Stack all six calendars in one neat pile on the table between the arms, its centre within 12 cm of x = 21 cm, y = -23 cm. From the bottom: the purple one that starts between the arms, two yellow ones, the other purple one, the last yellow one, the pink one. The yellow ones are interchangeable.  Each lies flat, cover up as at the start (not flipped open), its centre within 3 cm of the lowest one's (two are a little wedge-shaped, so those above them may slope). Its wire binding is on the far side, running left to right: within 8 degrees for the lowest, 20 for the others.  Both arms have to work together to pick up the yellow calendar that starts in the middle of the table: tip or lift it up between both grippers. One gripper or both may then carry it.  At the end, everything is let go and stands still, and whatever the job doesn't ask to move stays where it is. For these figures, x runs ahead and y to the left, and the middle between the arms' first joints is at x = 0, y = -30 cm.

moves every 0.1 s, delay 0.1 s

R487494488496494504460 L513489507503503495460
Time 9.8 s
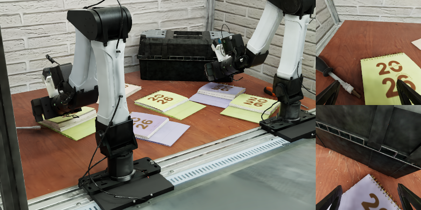C523 R560622627477544587594488531094 L412627544446548569579502561094

R474488477492488508460 L526479515505506489460
R457482456485480512469 L549467526507511479465
R444480441479474515489 L565462535509515471485
R442487429472472514494 L577473536505516463492
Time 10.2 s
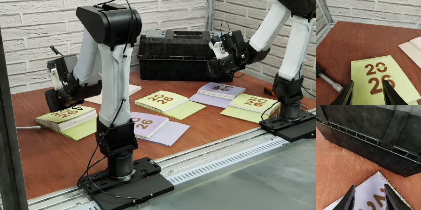C523 R550617617460548578589499546045 L423616551458547577584488553040

R445494422466472512500 L584490532499516457500
R453502415462474508500 L587508528491515453500
R458504411460475505500 L587514527488514453500
R464505408459476502500 L586521527484512453500
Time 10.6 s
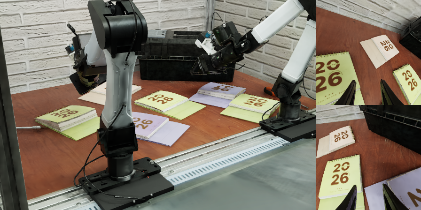C523 R534615596438560550573523564044 L448612562489556582583459539040

R469504407458477499500 L586526527481511454500
R474504406458479496500 L584529526479510457500
R478506404457480492500 L582528527479509459500
R486507412460483490500 L572528523479507465500
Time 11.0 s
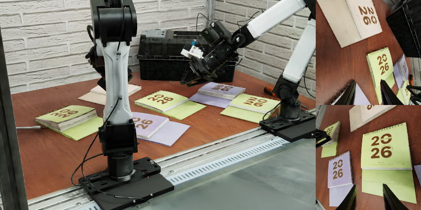C523 R524616568430571508557548566044 L478621571525567570565435539040

R492505420463485489500 L564527518480505469500
R498511448474491492500 L541517508485503479500
R500518471484495495500 L523508501491501487500
R500513488491498498500 L510500498495500492500
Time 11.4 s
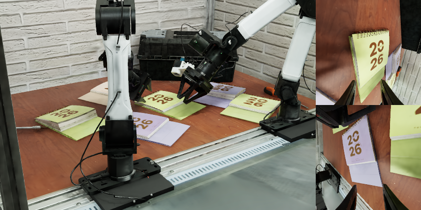C523 R521620547439575475554563556044 L497630576547569556549428548040

R499507493495499500500 L506498499498500495500
R497499495497499501500 L504498499498501497500
R497497496 L504498500499501497500
R498498496 L504498500
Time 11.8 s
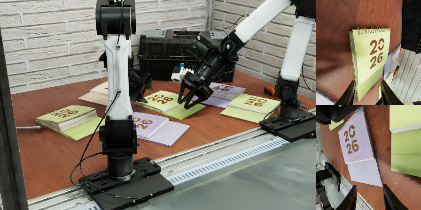C523 R521623545441575472555564553044 L498630575548568555546427550040

R498498496 L504498500
R498498496 L503498500
R498498496 L503498500
R498498496 L503499500
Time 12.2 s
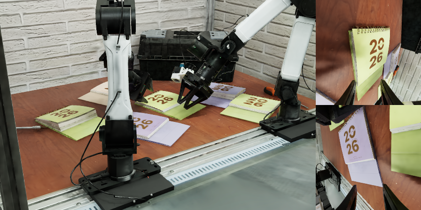C523 R521623545440575472555564553044 L498630575549568554546427550040

R499498496 L502499500
R499498496 L502499500
R498498497 L502499500
R499499497 L502499500
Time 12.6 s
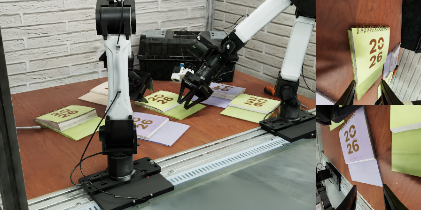C523 R521623545440575471555564553044 L498630575549568554546427550040

R498498497 L502499500
R498499497
R498499497
R498499497
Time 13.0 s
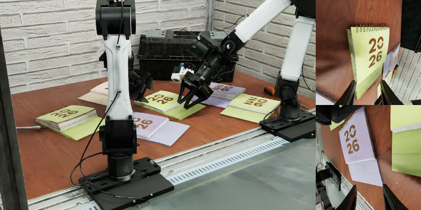C523 R521623545440575471555564553044 L499629575550568554545426550040

R499499497
R499499497
R499499498
R499499498
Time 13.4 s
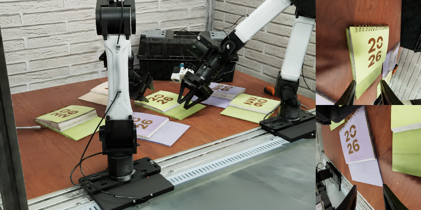C523 R521623545440575471555565553044 L499629575550568554545426550040

R499499498
R499499498
R499499498
R499499498
R499499499
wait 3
R499508494
R499519489
R500525489
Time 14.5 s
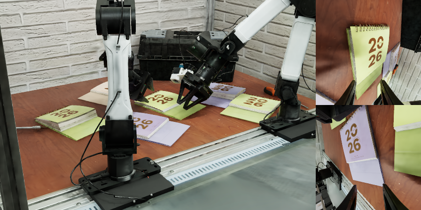C523 R521624543440574469554565553044 L499629575550568554545426550040

R501526494
R497518500502503501500
R495512502503503503500
R496510502502502503500
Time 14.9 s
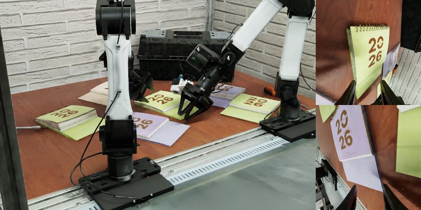C523 R521631540442575467554565553044 L499629575550568554545426550040

R498510502502502501500
R499510501
R501509499502502498500
R502509495501502498500
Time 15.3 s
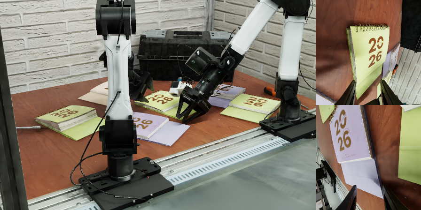C523 R520634539441574468553566553044 L499629575550568554545426550040

R503509492501501497500
R503507487
R505506482
R505506477500501497500
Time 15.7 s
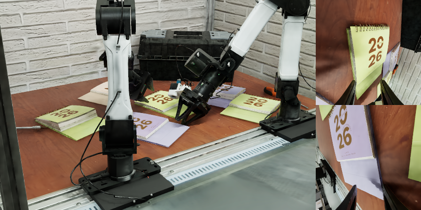C523 R519634535441574467552566554044 L499629575550568554545426550040

R504506476500502497500
R503506477501503498500
R501505478501504498500
R498505479502505498500
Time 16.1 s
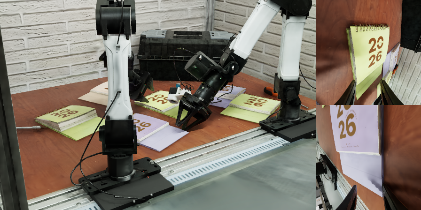C523 R519634525442574465551566555044 L499629575550568554545426550040

R496505479502505498500
R493505480502505499500
R491505480502505499500
R489505481502505499500
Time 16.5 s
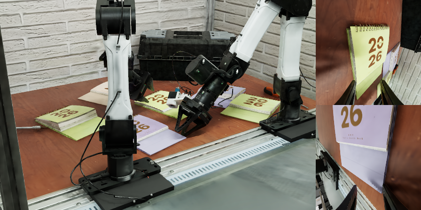C523 R518634516442573465551566555044 L499629575550568554545426550040

R488504481502505498500
R490505486502505498500
R491505490502505498500
R495505498503505498500
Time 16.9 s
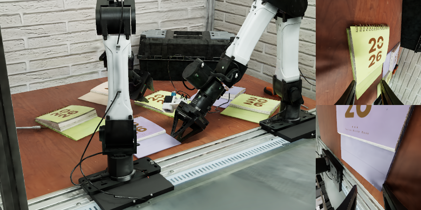C523 R514634508441573465551567554043 L499629575550568554545426550040

R497505503503504498500
R498500508503505500500
R497494510503505501500
R498485513503504501500
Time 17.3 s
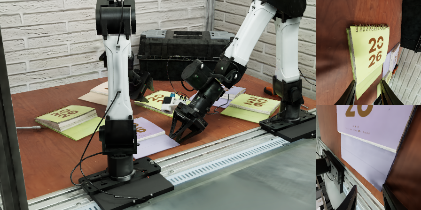C523 R513634507441573465551567554043 L499629575550568554545426550040

R499476517503504502500
R498462516503504503500
R496453515502503504500
R498459534504504502500 L500493501501500501500
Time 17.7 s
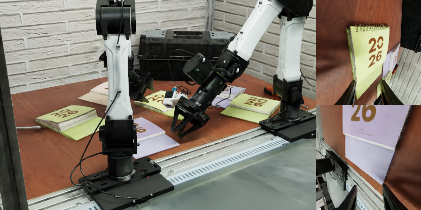C523 R514626508439572466551568553043 L499629575550568554545426550040

R503470555506505499500 L500486502502500501500
R509481576507506495500 L500480503503500501500
R514485582507505494500 L500475503504500501500
R515487581506502494500 L501473501503500501500
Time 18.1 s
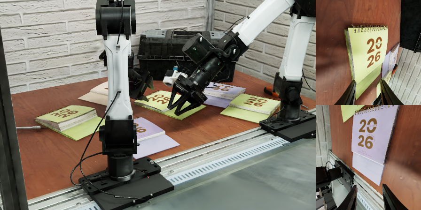C523 R513618526437573474556566550043 L499628576550568554545426550040

R517488577505501495500 L501473500503500501500
R517492575503499495500 L501475499
R517495574501499496500 L502479497
R516499575500499497500 L502480496
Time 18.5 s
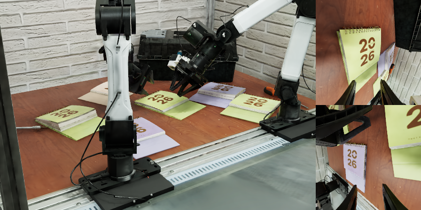C523 R516614555438576482563562546043 L499623577550567555545425549040

R516503574499499498500 L503480496
R515504573499500501500 L504483495
R513503573499500503500 L505488493
R512505564499500504500 L504497492500499500500
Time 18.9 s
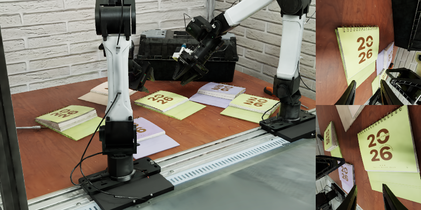C523 R520616586437577487568562539043 L500620576550567555545425549040

R510505556499500505500 L503505491498499500500
R508514529499498503500 L503519491
R505522509499497502500 L502529492
R503517498499497501500 L502526494
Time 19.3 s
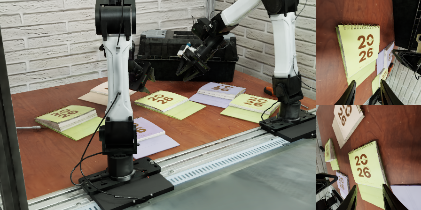C523 R523620601435575488567565536043 L500621575550567555545426550040

R501511495499497501500 L502518496
R501504497 L502506498
R501502497
R502503497 L502502497
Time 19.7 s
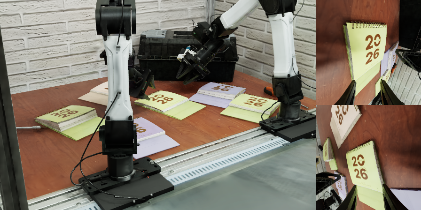C523 R523622601434574487566565536043 L500626574550567554545426550040

R502503497 L502503496
R503503497 L501503496
R503503497 L501503496
R503503497 L500501497
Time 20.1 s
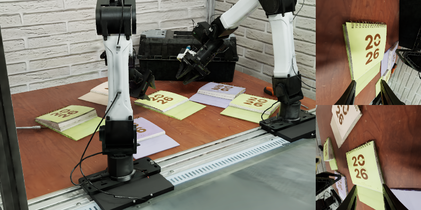C523 R523622601434574487566566537043 L500627574550567554545426550040

R503503497 L500500498
R503503497 L500500498
R503504497 L501500498
R503504497 L500500498
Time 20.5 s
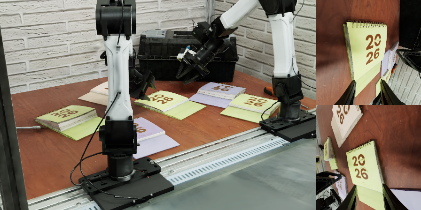C523 R523622601434574487565566538043 L500627574550567554545426550040

R503504498 L501500498
R502503498
R502503498 L500500498
R502503498 L500500498
R502503499 L500500498
R503503499 L500500498
R502503498 L500500498
R502502498
R502502498
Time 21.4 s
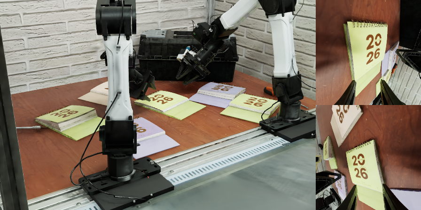C523 R523622600434574486565566538043 L500628574550568554545426551040

R502502499
R502502499 L500498500
R502502499 L500498500
R496512497 L502508501500500500500
R491523495 L503517503
R491527495 L504523504
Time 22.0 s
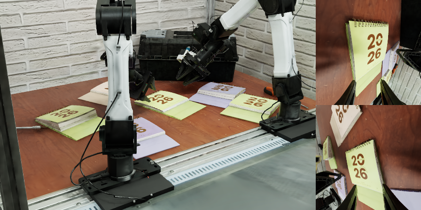C523 R523624600434574486565566537043 L501628574550567554545426550040

R491525495 L503528504
R492515499 L502525504
R493510502503501502500 L502519505
R494509502503501501500 L502515505
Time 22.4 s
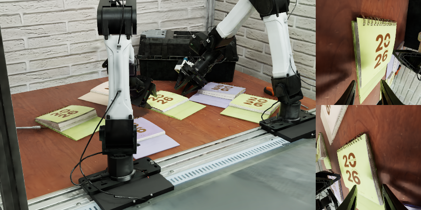C523 R522632598435574483565566537043 L502635574550568554545427551040

R494510501 L502515504
R497511499500502498500 L502517501498499500500
R499511497500503497500 L502518499496499501500
R502513494499503494500 L503518497494499501500
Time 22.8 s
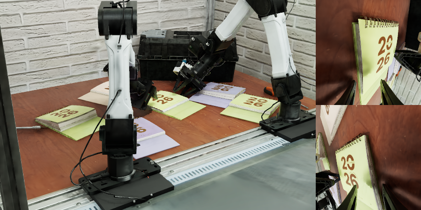C523 R520634598434573484564567538043 L502637575550567555545426550040

R504516491498503493500 L503518497493499501500
R503516487497502492500 L504515500494499500500
R502515483496501493500 L505515502495499500500
R502513481495500494500 L507511505497500500500
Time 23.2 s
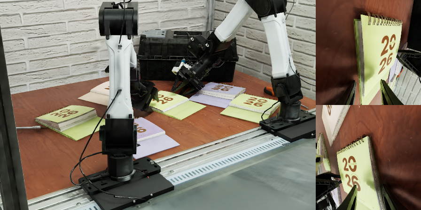C523 R519634597433573485564567539043 L503639576549568554545427551040

R502512480494500495500 L507507506499501499500
R501509479493499496500 L507500509501502499500
R498505478493498498500 L509495512504503498500
R496501480494497499500 L509489516506503498500
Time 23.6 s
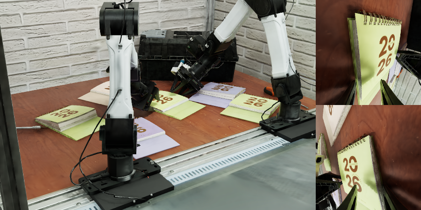C523 R518634596432572485563567538043 L504639577549568554545427551039

R493497481495496501500 L510483519509503497500
R492482483496496502500 L510467521511504497500
R490466485497496504500 L510451523513504497500
R490453484497496504500 L511438522513504497500
R489441484497496505500 L512426522514504497500
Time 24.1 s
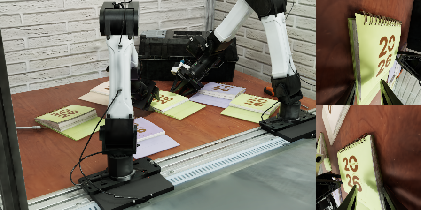C523 R518633596433573484564567538043 L504637577549569554545427552039

R484436481498497506500 L510422516515506497500
R482438476498498506500 L509426509514508497500
R477451454496501506500 L500443488512511497500
R472460437495503506500 L492456470511514497500
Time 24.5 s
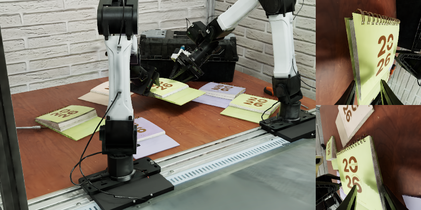C523 R517620596432572488564566539044 L503624576549568555546426550039

R468467424495505507500 L487467456510517496500
R467471421494506508500 L488475448508519496500
R465471427494508510500 L490478449509520495500
R462466435496509513500 L493479450510521494500
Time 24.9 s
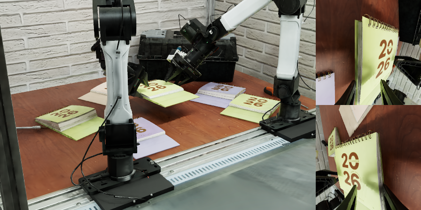C523 R511618571435576490569564534044 L492620558550569551550428548039

R459461442497511515500 L496481449509521493500
R457457447498512517500 L498484447507520492500
R455455451498514519500 L499487445505519491500
R454454453498514520500 L500489443504518490500
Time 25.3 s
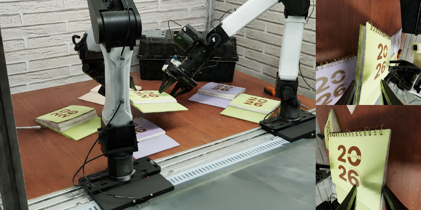C523 R506618553437577491573562529044 L484618545553569549555428542039

R454455457498515520500 L501490446503516489500
R453457461498515519500 L502490449502514489500
R454463468498515518500 L504495455501512489500
R456466473497514518500 L505499461501510488500
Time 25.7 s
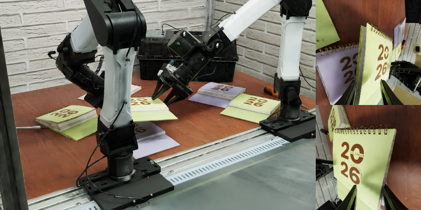C523 R500617535435576494573564525044 L476619530557569544559428536039

R460473480497512519500 L508506470501508487500
R462478484497511519500 L510511476501506487500
R466483492497509518500 L514513484501504487500
R469485496497507518500 L517512490500502487500
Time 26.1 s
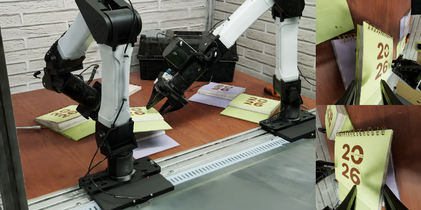C523 R497622527436576498574563521044 L473624522561569540560428534039

R470476498497505519500 L516505495501501488500
R470468497497504519500 L515497497501500489500
R470462497497504519500 L513492499501500490500
R470461497497504519500 L513490499501499489500
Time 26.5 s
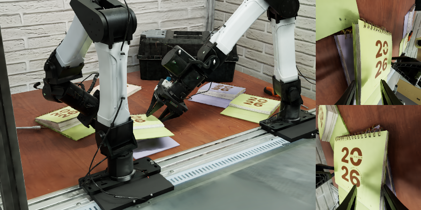C523 R497627528436577499575563520044 L474629520562568539560427533039

R470462497497504519500 L514490498500499489500
R471462496497504519500 L514490498500499489500
R471462496497503519500 L515490497500499488500
R471462496497503519500 L515490497500500488500
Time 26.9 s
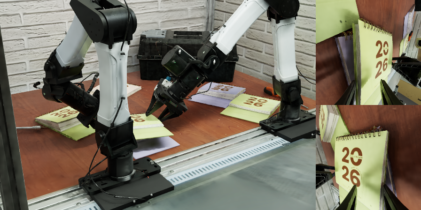C523 R496627528436577500575563520044 L474629521561568539561427532039

R472463496497503518500 L515490497500500488500
R472463496497503518500 L515490497500499488500
R471462496497503518500 L515490497499499488500
R472463496497503518500 L515490497499499488500
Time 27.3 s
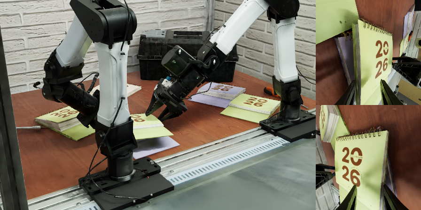C523 R496627528436577500575563520044 L474629521561568539561427532039

R472462496497503518500 L515490497499499488500
R472463495497503518500 L515490497499499488500
R472463496497503518500 L515490497499499488500
R471462496497503518500 L515490497499499488500
R474462497501496521500 L517489494504493491500
R476462499505489523500 L520489491508487495500
R475466500505490522500 L518493493508487495500
R471466499503494522500 L509495502507491495500
R470468498500498520500 L499501509505495495500
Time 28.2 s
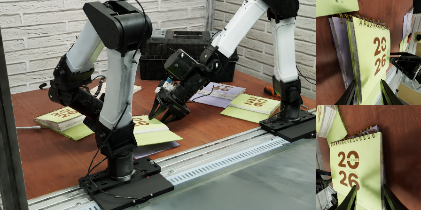C523 R498630529435576499573562529044 L479630517558568546559427534039

R474475498499499518500 L499505507503496495500
R478483498500500514500 L499506504503497496500
R482488501500501512500 L499507503502497497500
R485489504501503510500 L497504502501498498500
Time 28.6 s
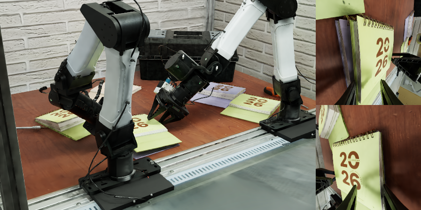C523 R498631530433574500571564531044 L478633517557567547558427535039

R489492508501504508500 L495502501501498499500
R494491512502504506500 L491499498501498500500
R500492515502504504500 L488497495500499501500
R505492516502504503500 L486495493
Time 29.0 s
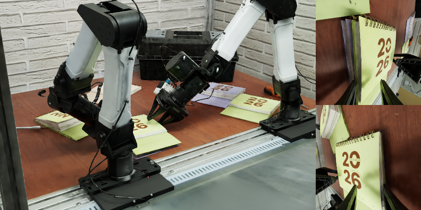C523 R497631530432573499569565531044 L477634517557567548557426536039

R509490519503504503500 L484493492
R510482520503504504500 L482489492
R507470517502503506500 L482485491501501503500
R503454514501502507500 L484475491501502503500
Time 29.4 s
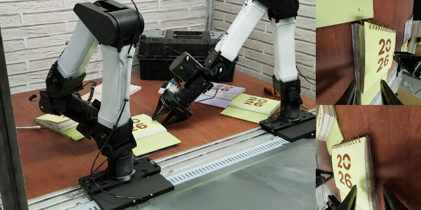C523 R501632534432574501570564531044 L473632515556567549556426537039

R502447513501502507500 L487467491500502504500
R485447515500498504508 L480467497499499504520
R466447518499495502508 L474472503497496504520
R443456527498492501505 L465479509495492504510
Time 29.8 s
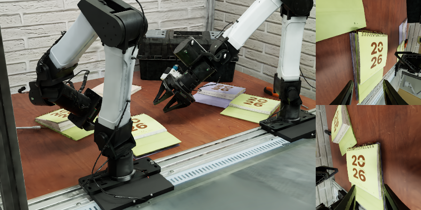C523 R500619537429570499567568530049 L467623516553567552559427534054

R435472532498489499500 L458482513494489504500
R436495537497488497500 L452485516494486504500
R438506537497487497500 L448487518494485505500
R440508536497488500500 L445492519495484505500
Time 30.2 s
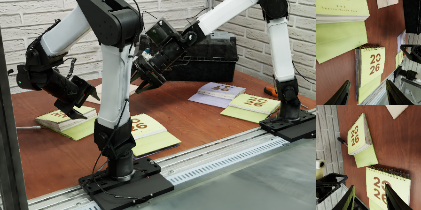C523 R477611550429569491564570532051 L455617522546570555558429541059

R439507535497488502500 L442495520496483506500
R444507532498490504500 L440499520498482507500
R448509531498491504500 L438501521498481508500
R460510526498493503500 L441503519499482508500
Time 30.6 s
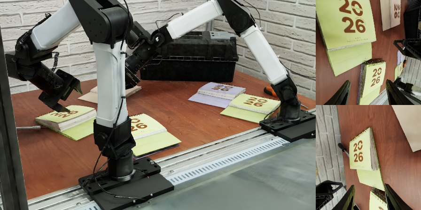C523 R457616563429568481560572535051 L441616529536572560554432550059

R468510521499494502500 L444505517500483507500
R484506512499496500500 L459515510499487506500
R493501505 L471523504499491505500
R499497502 L479518501499494505500
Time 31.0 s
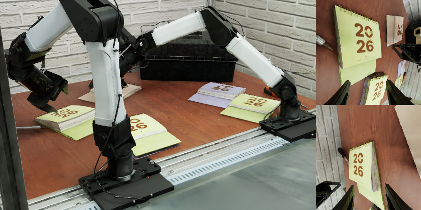C523 R448621569430567476557573536051 L430619534527572563548433556059

R497494503 L485513498498496504500
R496493504 L485506498498497504500
R496492505502501502500 L486504498499497504500
R495492505502501502500 L487504497498497504500
